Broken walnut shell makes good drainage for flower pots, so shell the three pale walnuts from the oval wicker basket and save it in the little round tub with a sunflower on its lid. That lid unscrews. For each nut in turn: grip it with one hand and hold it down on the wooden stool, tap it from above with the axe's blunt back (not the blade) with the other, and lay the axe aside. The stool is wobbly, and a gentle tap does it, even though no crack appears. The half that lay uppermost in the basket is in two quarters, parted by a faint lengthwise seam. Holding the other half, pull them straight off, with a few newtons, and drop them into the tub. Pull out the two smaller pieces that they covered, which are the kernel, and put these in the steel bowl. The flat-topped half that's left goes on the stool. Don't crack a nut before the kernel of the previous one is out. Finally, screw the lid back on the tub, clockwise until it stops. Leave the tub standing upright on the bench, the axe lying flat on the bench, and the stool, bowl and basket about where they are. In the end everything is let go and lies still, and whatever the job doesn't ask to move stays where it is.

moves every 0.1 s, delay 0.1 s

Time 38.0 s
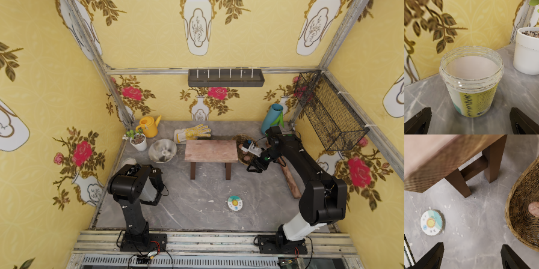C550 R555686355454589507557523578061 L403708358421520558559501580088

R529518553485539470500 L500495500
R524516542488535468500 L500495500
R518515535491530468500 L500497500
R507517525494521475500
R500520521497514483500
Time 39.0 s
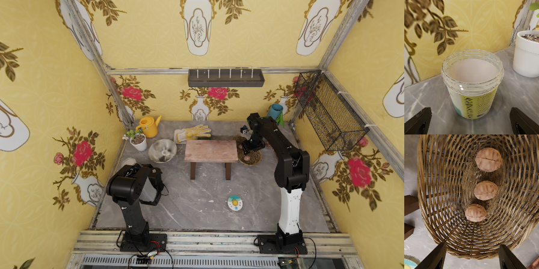C550 R560697380495600504592503538057 L403707358421520558559500581088

R503508506502500496500
R502508504501500496500
R503508504501500496500
R502508504501500497500
R502508504501499497500
R502508504501499497500
R503508504501499496500
R503508504501499496500
R503508504501499496500
R502508504501499497500
R502508504501499497500
R502508504501499496500
R503508504501499496500
R503508504501499496500
R502508504501499497500
R502508504501499497500
R502508503501499496500
R503508503501499496500
R503508503501499496500
R502507504501499497500
R502507504501499497500
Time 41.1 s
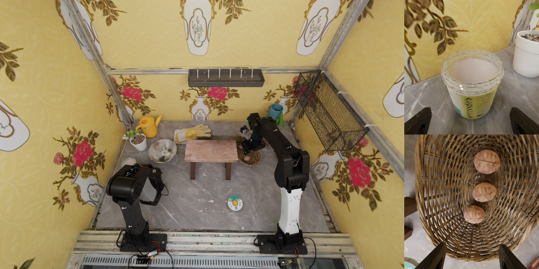C550 R561697381495600505593502538057 L403707358421520558559500581088

R502507504501499497500
R502519511505501495500
R502531519508503494500
R502539516507503494500
R501537513506502495500
R500534510504501495500
R500532508503500496500
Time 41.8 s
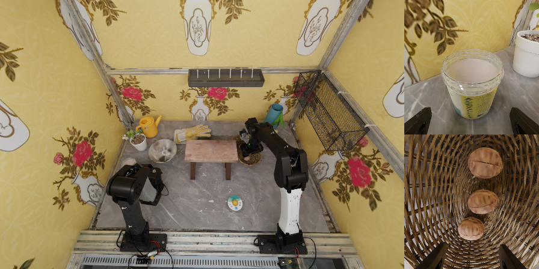C550 R561707382498600507593499536057 L403707358421520558559500581088

R501530504501500496500
R502529500499500496500
R503523500499500496500
R502517502500500496500
R502512503501500496495
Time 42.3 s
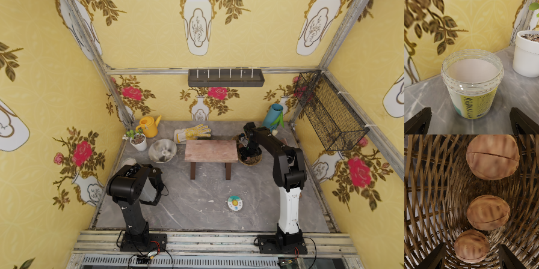C550 R561714381499600506593499536057 L403707358421520558559500581088

R502510503501500496495
R502510503501500496492
R502510502501499496492
R502510502501499496492
R502510502500499496492
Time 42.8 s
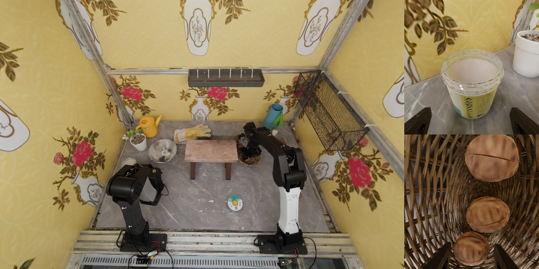C550 R561715382499600507594499535045 L403707358421520558559500581088

R502510502500499496492
R502510502500499496492
R502509502500499496492
R502509502500499496492
R502510502500499496495
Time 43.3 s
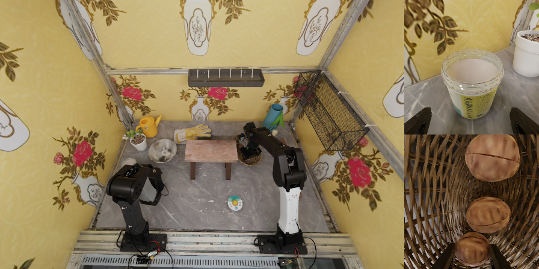C550 R561715382499600507594499535037 L403707358421520558559500581088

R502509502500499496495
R504495494497500497506
R505481487493501497500
R508461482495505496500
R511445481500509494500
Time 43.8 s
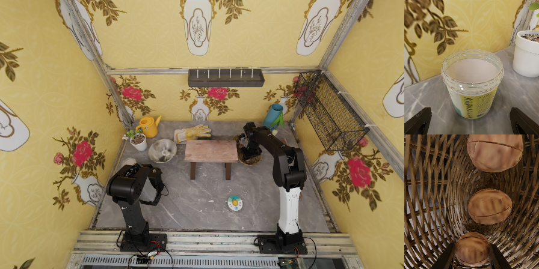C550 R561712380499600503594500535037 L403707358421520558559500581088

R511442465504514493500
R510440453507516493500
R505454436505516494500
R501470427501515495500
R499490423497514496500
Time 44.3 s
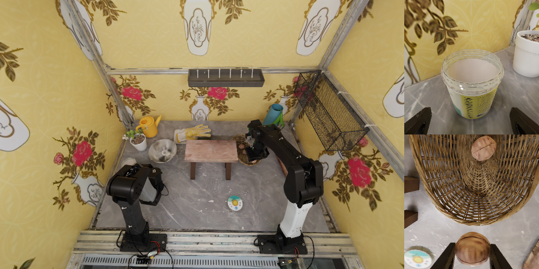C550 R562692362502600505598497520037 L403707358421520558559500581088

R497502423496513496500
R494509424495511497500
R491511425494509498500
R484514428493505499500
R479517429492501499500
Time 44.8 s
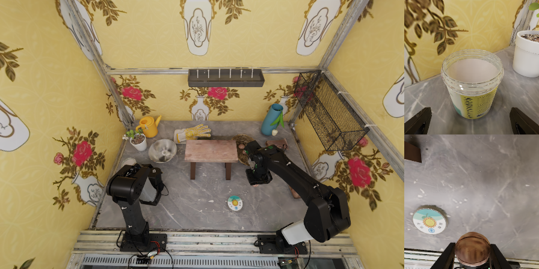C550 R558693333504600497599496511037 L403707358421520558559500581088

R462517447495492499500
R448516465498485500500
R432513489503481502500
R422513505506479504500
R414511518510480507500
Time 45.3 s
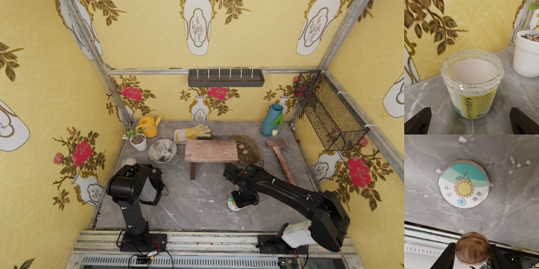C550 R538699310507599489595497532037 L403707358421520558559500581088

R413512522513480509500
R417516522514481509500
R419519521514481509500
R431522520513484507500
R440523518513487507500
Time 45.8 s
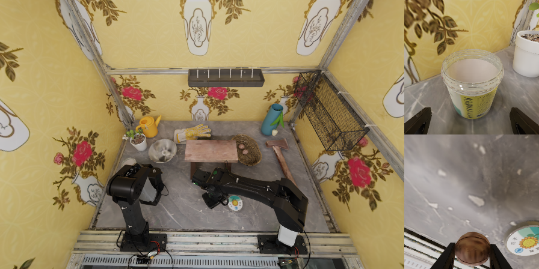C550 R505706314499600498584502554037 L403707358421520558559500581088

R462523515510492504500
R477522512508495503500
R491520509506497500500
R499520506505498498500
R502518505504498497500
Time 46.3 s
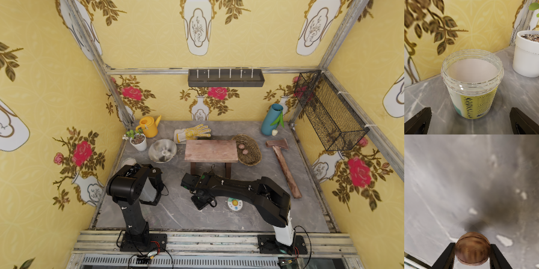C550 R494713316494600502580503560037 L403707358421520558559500581088

R503515504504498497500
R500510505505498498500
R500508505505498498500
R500508505505498498500
R501508505505498498500
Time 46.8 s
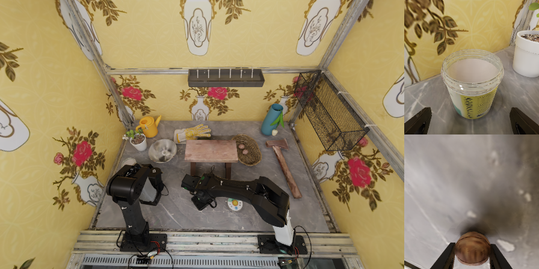C550 R495715316495600502580503560037 L403707358421520558559500581088

R500508505505498498500
R501508505504498498500
R501508505504498498500
R501508504504498498500
R501508505504498498500
R501508505504498498500
R501508504504498498500
R501508504504498498500
R501508505504498498500
R501508505504498498500
R501507505504498498500
R501508505504498498500
R501508505504498498500
R501508504504498498500
R501508504504498498500
R501508505504498498500
R501508505504498498500
R501508505504498498500
R501508505504498498500
R501509504504498498500
R501511504504498498500
R501510503503498498500
R502510503502499498500
R503510502502499498517 L506501494489502502500
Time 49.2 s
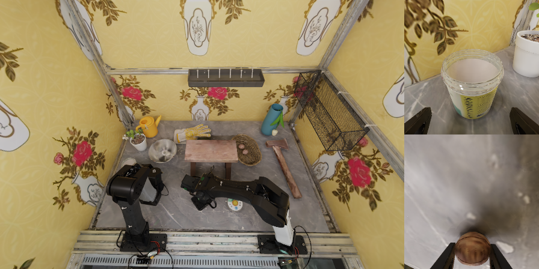C550 R495716316496600504579501561037 L403707358421520558559500581088

R503510502502499498517 L512503488477504504500
R502509502502499498510 L525495487473510505500
R501505502 L532492485471514505500
R505487499499500498500 L539495483471519505493
R510471495497500496500 L543498481471522505493
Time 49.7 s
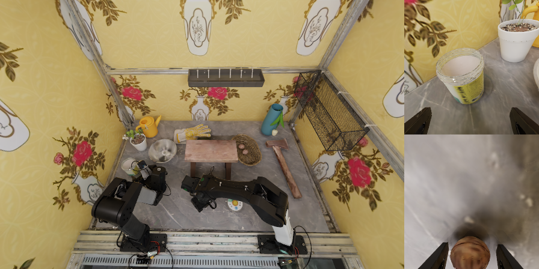C550 R495718316496600504579500562053 L412702355428528563569517571086

R510454500501498500500 L547502478471526503488
R507441507506496506500 L550502476471528502492
R523431515512495510500 L553501473471530499488
R538427522518495512500 L555501471471531498492
R557437530519498510500 L556500468469530497488
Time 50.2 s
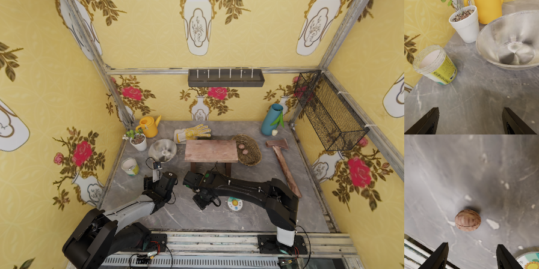C550 R499702317492599508576501565053 L434697347454546576588534533068

R568450534519501508500 L555498465468530496492
R570467537517504505506 L554496463467528496489
R570478538515507503506 L553493461466527496493
R566486542513509503505 L551493459464525498490
R563490547511511504500 L549493458463525500493
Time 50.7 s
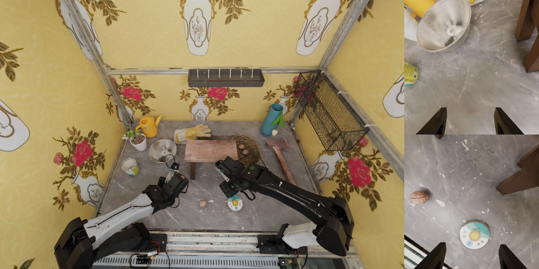C550 R528686328486595527582496558058 L457692337487572568593532484051

R560494550510513504500 L547496456462524502495
R557497551508513505500 L545496455462524503500
R556499552508513506500 L545498456461524503500
R556500554508512507500 L544499457462523503500
R557504554508511507505 L548503463465522501500
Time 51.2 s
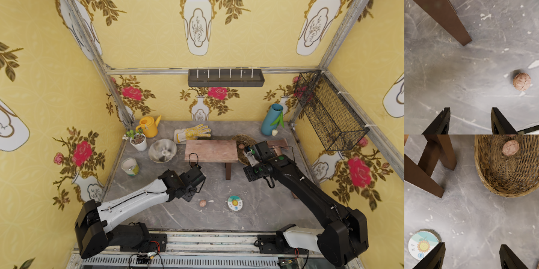C550 R558687346493593537594494534060 L478688325501594534582519446045

R558508554508510506505 L553506469469521499500
R560507553511508506500 L541513480476516500500
R563505554514507505500 L529519487483511502500
R564504551516507504500 L511520489489506503500
R565505548517507502500 L503519490492502503500
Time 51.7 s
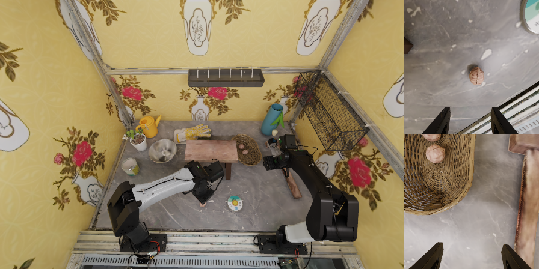C550 R587695362496591540599498512064 L495694319501600505568503427045

R550508541515505501500 L501510493495501501500
R537511535512504500500 L499508494496501500500
R517512525508501500500 L499506495496501501500
R503513516504499501500 L499505495496500501500
R499505511503499501500 L500503495497500501500
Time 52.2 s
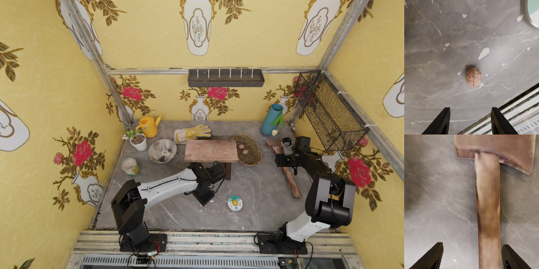C550 R605704370500589546600499502064 L495697318500600503568502426045

R499501508503499501500 L500503495497500500500
R499497508504499501500 L500503495497500500500
R499496508504499501500 L499503495497500501500
R499496507504499501500 L499503495496500501500
R499496507504499501500 L499503495496500501500
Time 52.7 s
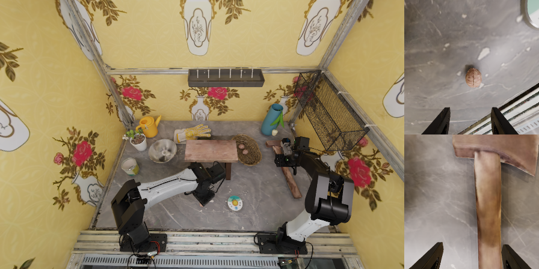C550 R605706371500589546600499502064 L495697318500600503567502426045

R499497507504499501500 L499503495497500501500
R499497507504499501500 L499503496497500501500
R499497506504499501500 L499503496497500501500
R499497506503499501500 L499503496497500501500
R499497506503499501500 L499503496497500501500
R499497506503499501500 L499503496497500501500
R499497506503499501500 L500503496497500501500
R499497506503499501500 L499502496
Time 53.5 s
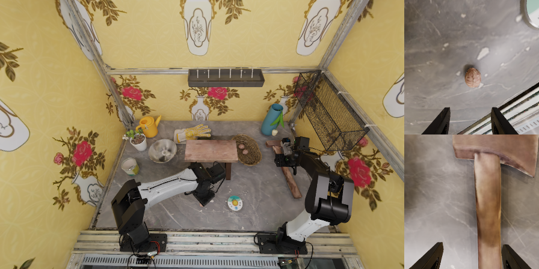C550 R605706371500589546600499502064 L495697317500600502567501426045

R499497506503499501500 L499501497
R499497505503499501500 L499500498
R500497504 L499500498
R500498503 L499499498
R500498502 L499499498
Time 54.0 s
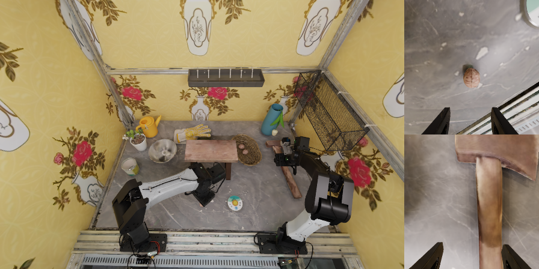C550 R605705372499588548600500503064 L495698317500600501567500426045

R500499502 L499500498
L499500498
L499500498
L499500498
L499499498
L499499498
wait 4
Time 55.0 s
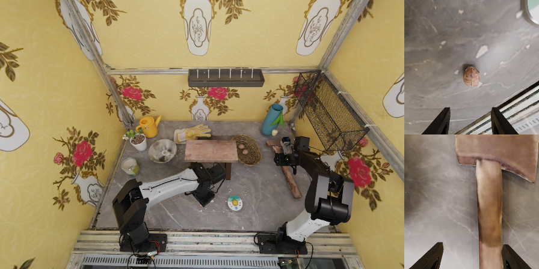C550 R605705373498587548600500503064 L495698317500600500567500426045

hold
hold
hold
R512501508502499499500 L507510505502501496500
R523503517503498498500 L513520510504501494500
R525507522504499498500 L511530508503501495500
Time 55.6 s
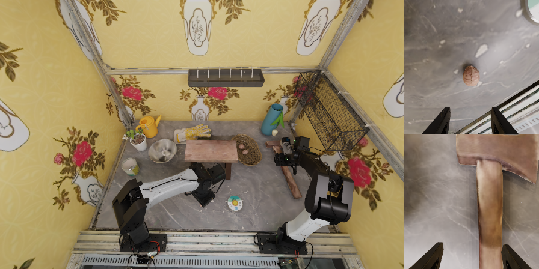C550 R605706373498588548600500504064 L496699317500600500567500426045

R523507524505501498500 L506535506502501497500
R510509522505501499500 L502532503501501499500
R502512521504501499500 L501528502
R499514517502501499500 L498524501500501500500
R498515512500501500500 L494522498499501501500
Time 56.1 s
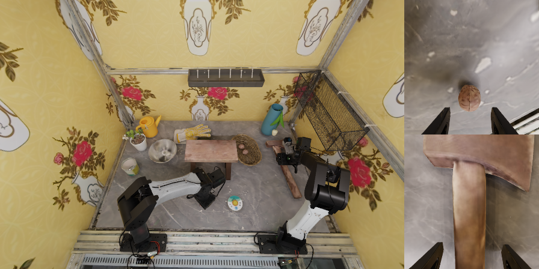C550 R612714379499587549600499503064 L497710317501600501567500426045

R498507510 L495515499
R500500508 L496510499
R501494508502502499491 L498505500
R502492508502502499491 L498505500
R501493507502502499482 L497505500
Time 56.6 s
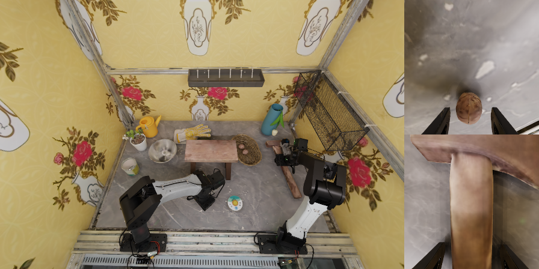C550 R611718380498588548600500504058 L496714317501600500567500426045

R501494506502502499482 L497505500
R501495505501502499482 L497505499
R501495505501502499482 L496505499
R501495504501502499482 L496505499
R502495504501502499491 L496505499
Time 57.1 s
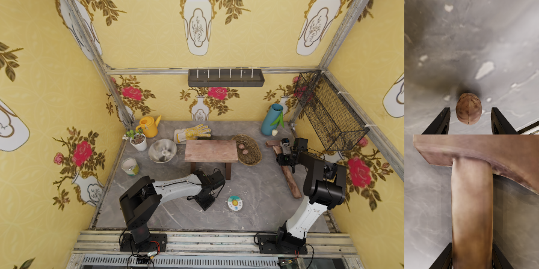C550 R611718380498588548600500504038 L496714317501600500567500426045

R502495504501502499491 L496504499
R501496502501501499491 L496504500
R501496500500501500490 L497503500
R501496500 L498503500
R501496500 L498503500
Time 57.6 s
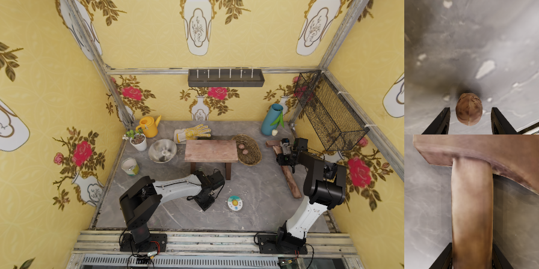C550 R611718380498588548600500504038 L496714317500600500567500426045

R501496500 L498503500
R501496500 L498502499
R501496500 L498502499
R501496500 L498502500
R501497500 L498502500
R500497500 L498502500
R500497500 L498502499
R500497500 L498503500
R501497500 L498502499
R501497500 L498502500
R501497500 L498502500
R500497500 L498502500
R500497500 L498502500
R501497500 L498502500
R501497500 L499502500
R501497500 L499502500
R500497500
R500497500
R500497500 L499501500
R501497500 L499501500
R501497500
R501497500
R501497500 L499500500500500501491
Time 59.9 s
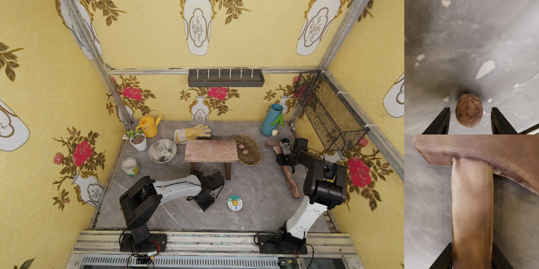C550 R611718380498588548600500504038 L496715317500600500566500425045

R501497501 L499500500500500501491
R501497501 L499500500500500501482
R501497501 L499500500500500500482
R501497501 L499500500500500500482
R501497501 L499500500500500500482
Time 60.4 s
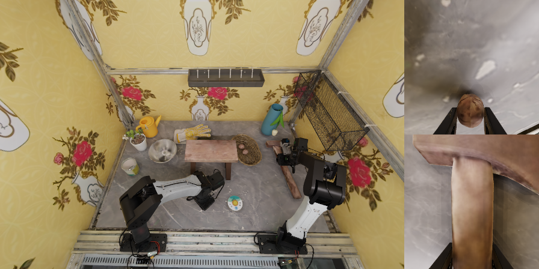C550 R611718380498588547600501504038 L496715317500600500566500425029

R501497501 L499500500500500500491
R501497501 L499500500500500500491
R501497501 L501486505503503500491
R501497501 L504472510506506499490
R501497501 L514454522515509490490
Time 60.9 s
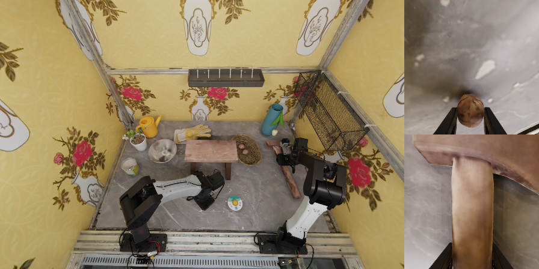C550 R611718380498588547600501504038 L495714317500600500565500424029

R501497501 L525438535524512479490
R501498501 L528426539530510471490
R500497502 L529422541532507466490
R500498502 L522425532526502465490
R501498502 L519426526521500463490
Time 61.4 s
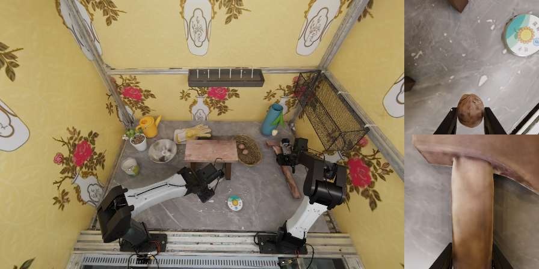C550 R611718380498588547600501503038 L502693325528593522557502418029

R501498502 L517418529516495460490
R501497502 L516409533514492458490
R500498502 L516405549518490459490
R500498502 L516404561523489461490
R501498502 L515411574530488467490
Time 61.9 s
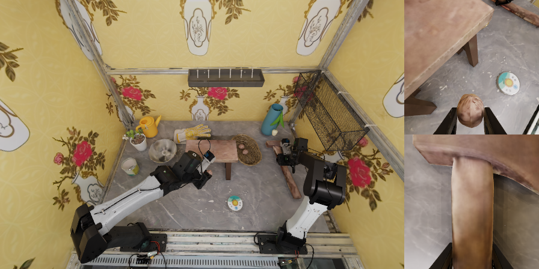C550 R611718380498588547600501503038 L502669338558569542565491424029

R501498502 L514416581536487471490
R501498502 L510443573534488479490
R500498502 L505465563531489486490
R501497502 L500491538520493493490
R501498502 L497511519509496498490
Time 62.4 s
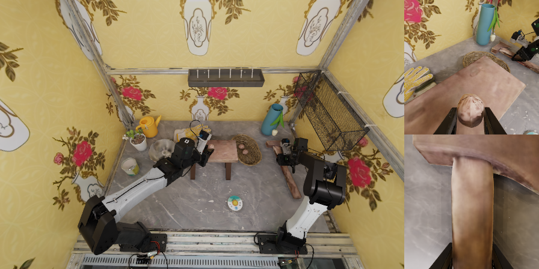C550 R611718380498588547600501503038 L505659362563541566573496432028

R501498502 L498503509506497498490
R500498502 L500490507507498497490
R500498502 L501480508508498495490
R500497502 L502479508508498495490
R501498502 L501480507507498495490
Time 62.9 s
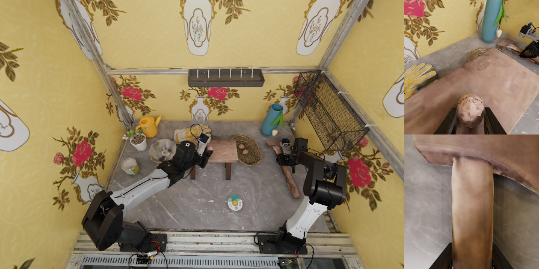C550 R611718380498588547600501503038 L504665364561542567574498433028

R501498502 L501482506507498496490
R501498502 L501482506507498496490
R500498502 L501482506506498496490
R500498502 L501482506506499496490
R500498502 L501482506506499496490
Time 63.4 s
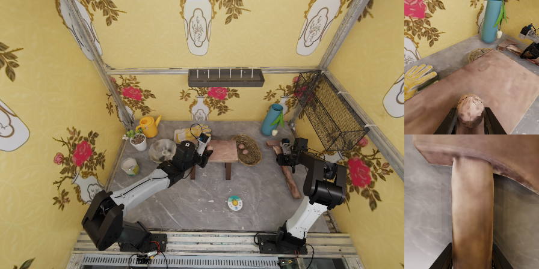C550 R611718380498588547600501503038 L504665364561541567575498433028

R501498502 L501482506506499496490
R501498502 L501482506506499496490
R501498502 L501482506506499496490
R500498502 L501483505506499496490
R500498502 L502486504505499497490
R501498502 L501489502504499498490
R501498502 L500492501
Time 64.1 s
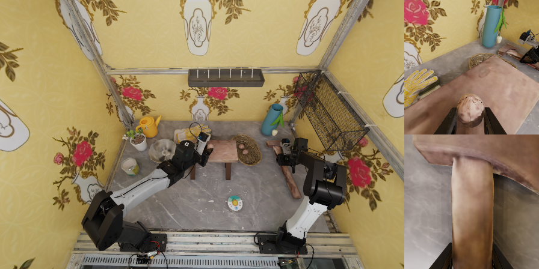C550 R611718380498588547600501503038 L505663365562537569575498434028

R501498502 L500493501
R500498502 L500494501
R500498502 L500494500
R500498502 L500494500
R501498502 L500495500
R501498502 L500494500
R501498502 L500495500
R500498502 L500495500
R503471507507501497490 L500511500499499501490
R505444513512502494490 L499527499497500503490
R510427505515506484490 L496544495492499506490
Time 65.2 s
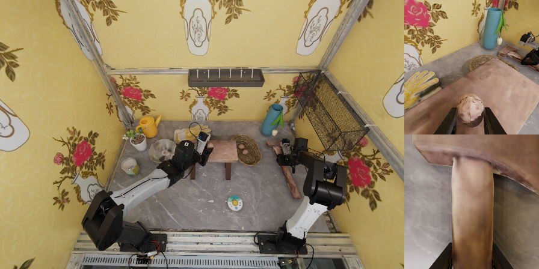C550 R611717379499589546600500502038 L505663366562536570575499434028

R514416502519509475490 L494555492489500508490
R501401498528504465490 L494544492490500507490
R486395492532499459490 L494543492489500508490
R458388500538484461490 L494543492488499509490
R439378514543471464490 L494543492488499509490
